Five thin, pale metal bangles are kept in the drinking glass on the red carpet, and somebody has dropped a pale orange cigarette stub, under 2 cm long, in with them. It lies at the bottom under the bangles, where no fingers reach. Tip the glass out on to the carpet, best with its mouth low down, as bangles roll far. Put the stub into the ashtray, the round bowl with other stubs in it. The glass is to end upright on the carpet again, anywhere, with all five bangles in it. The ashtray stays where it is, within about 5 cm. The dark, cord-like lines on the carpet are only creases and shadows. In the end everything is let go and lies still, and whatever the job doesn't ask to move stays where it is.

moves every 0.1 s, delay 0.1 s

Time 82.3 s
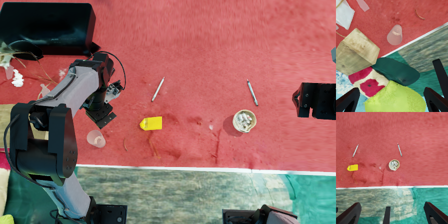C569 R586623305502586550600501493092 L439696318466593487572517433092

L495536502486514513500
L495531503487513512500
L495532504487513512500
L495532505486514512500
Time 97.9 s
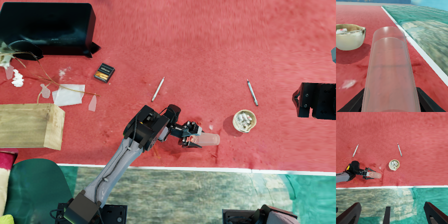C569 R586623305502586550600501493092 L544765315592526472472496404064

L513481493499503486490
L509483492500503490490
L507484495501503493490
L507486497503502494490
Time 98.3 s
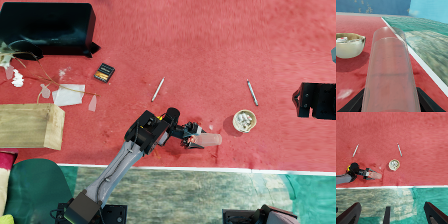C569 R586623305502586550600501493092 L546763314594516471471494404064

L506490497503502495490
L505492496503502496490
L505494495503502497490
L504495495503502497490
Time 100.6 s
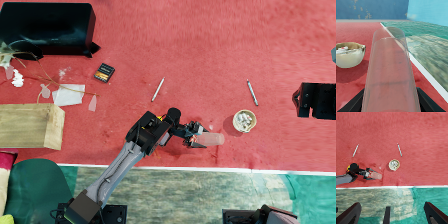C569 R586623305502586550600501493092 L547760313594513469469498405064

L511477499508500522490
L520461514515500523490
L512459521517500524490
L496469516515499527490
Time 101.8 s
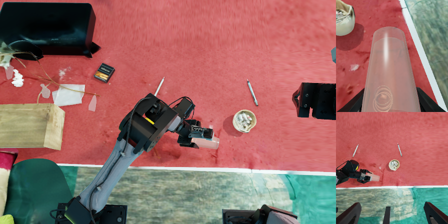C569 R586623305502586550600501493092 L537751312560577481471499404064

L460488498509502531490
L458488498509502532490
L457486499509502532490
L456484499509501532490
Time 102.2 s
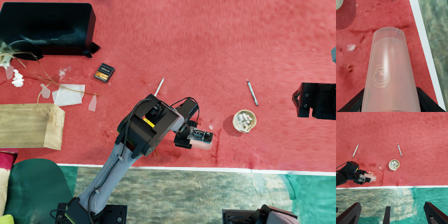C569 R586623305502586550600501493092 L528751312536593489471500404064

L455483499509501533490
L453482499509501533490
L452481498509501534490
L451479499509500534490
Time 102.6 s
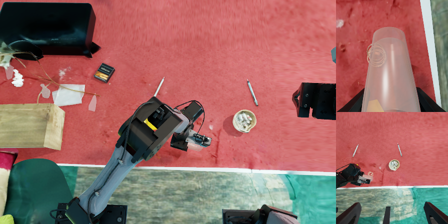C569 R586623305502586550600501493092 L519751311511599497469501405064

L451477500509499534490
L452475502510499535490
L452473503510499535490
L453473504511500535490
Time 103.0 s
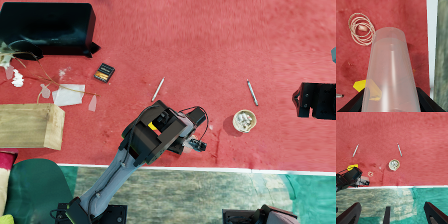C569 R586623305502586550600501493092 L511751310489599503469500405064

L451476503511500536490
L447479500510500538490
L453483498506500532490
L452491495505500532490
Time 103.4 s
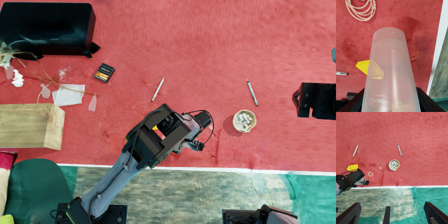C569 R586623305502586550600501493092 L505747312468594514470504405064

L452494494504500532490
L455495494504501532490
L461490494502502527490
L466487495502502526490
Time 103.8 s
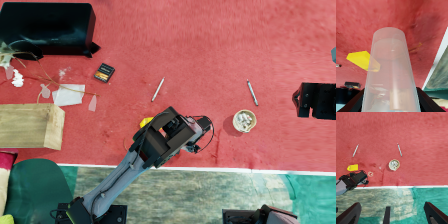C569 R586623305502586550600501493092 L499751311453586518471504404064

L470486497502502525490
L472489498502502525490
L470490495501503526490
L468488494501503527490
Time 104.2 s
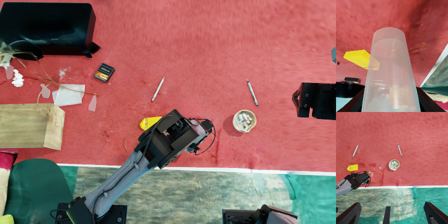C569 R586623305502586550600501493092 L499754312447583520472506404064

L468487494501503527490
L469482495500503525490
L470480495499504522490
L469480495498504520490
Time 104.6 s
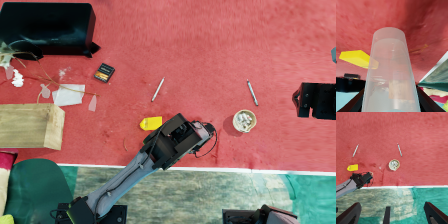C569 R586623305502586550600501493092 L498756312441578522473506404064

L470480495498504519490
L470480495497504519490
L470480495497504519490
L471480495497504519490
L470480495497504519490
L470480495497504519490
L471480495497504519490
L471480495497504519490
L471480495497504519490
L471480495497504519490
L471480495497504519490
L473481496497504517490
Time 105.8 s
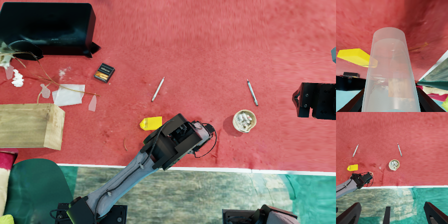C569 R586623305502586550600501493092 L497755311439576521473505404064

L475481496498504516490
L477481497498504516490
L476481497498504516490
L477481496497504515490
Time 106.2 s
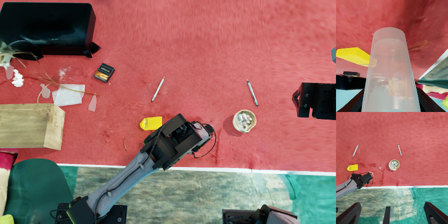C569 R586623305502586550600501493092 L497755311438576522473505404064

L477481496497504515490
L477481496497504515490
L477482496497504515490
L477482496497504515490
L477481496497504515490
L477481496497504515490
L474482496497504517490
L471482495497504519490
L468482495496505521490
L466481495496505523490
L468481495496505521490
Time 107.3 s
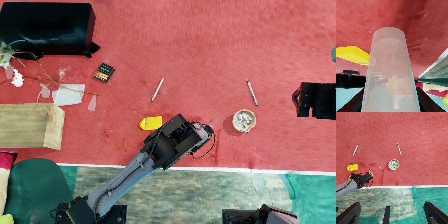C569 R586623305502586550600501493092 L495756311435573522471504404064

L471484496496504519490
L474487496496504517490
L475489496496503517490
L476492496496503516490
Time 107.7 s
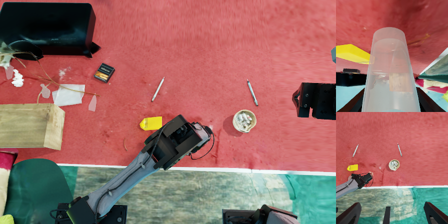C569 R586623305502586550600501493092 L494756311433571523470503405064

L500500500500500500490
L500500500500500500490
hold
hold
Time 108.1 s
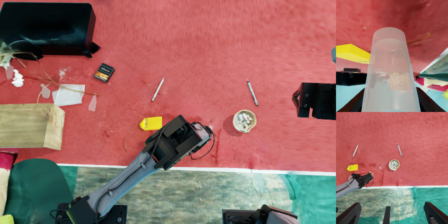C569 R586623305502586550600501493092 L494756312432570523470502405064

L499499500500500500529
L499499500500500500529
L497499500500500501522
L492494497498501505500
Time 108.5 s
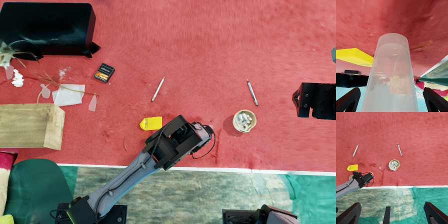C569 R586623305502586550600501493092 L496757313436573524471505404090

L489493496498501506500
L488492495497501507500
L501485490497501507500
L513478485497501508500
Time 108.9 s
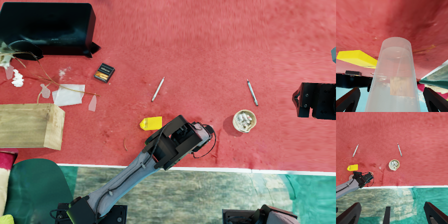C569 R586623305502586550600501493092 L497758313437574525471507404091

L511478485496501508500
L510473480493501505500
L502470476489500502500
L503465478489500500500
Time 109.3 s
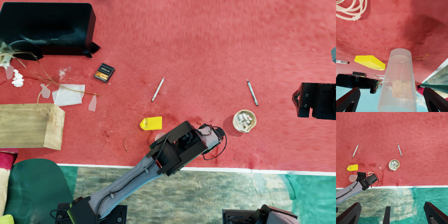C569 R586623305502586550600501493092 L507756310442577525470509405091

L508449484491499495500
L514438489493499490500
L512438491494499489500
R494514501498500500460 L502443495495498489500
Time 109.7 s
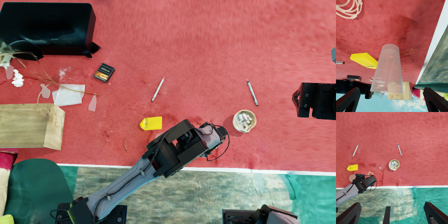C569 R586623305502586550600501493092 L510746306448583519474506404091

R488528502497500500460 L490449496495496489500
R484539504495501500460 L479452497495495490500
R489526504499502499477 L481461501496496493500
R492522507501504499489 L477465505498496491500
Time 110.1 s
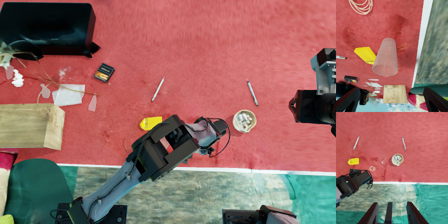C569 R580635305499591542600503496031 L509732305460591514481507402091

R491524507502504498500 L472469503498497490500
R487532506500504499500 L462468501497496489500
R491524506501504499500 L472471505498497490500
R492523508502504499500 L475472507500497489500
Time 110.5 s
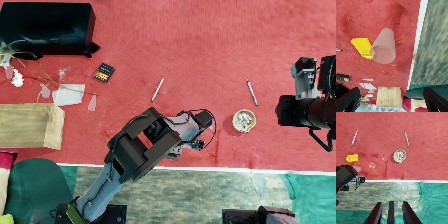C569 R576646305499593538600503496031 L499726305470595510489507401091

R491526509502504498500 L472475504499498488500
R487534507500504498500 L463475501498497487500
R491525506500504499500 L470477503499498490500
R492525508501504499500 L473477505500498489500
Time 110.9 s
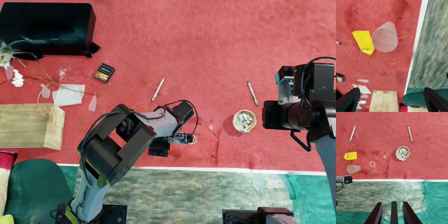C569 R572655305500594535600502495031 L491721306480598508496507400091

R490529510500504499500 L472478503499498488500
R486540508497504499500 L465476499498498487500
R490532508497504499500 L470479501499498489500
R491532508498504499500 L473479500499499489500
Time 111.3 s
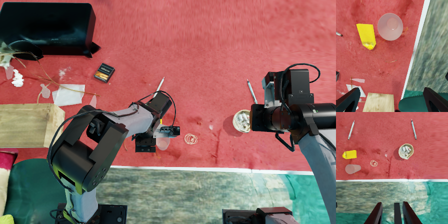C569 R567665306500595532600502494031 L482717308492599507504507400091

R490534509499504499500 L472480498499499488500
R486542507497503499500 L466478496498498486500
R490534506497503499500 L471480497499499489500
R490533507498504499500 L474480496499500488500
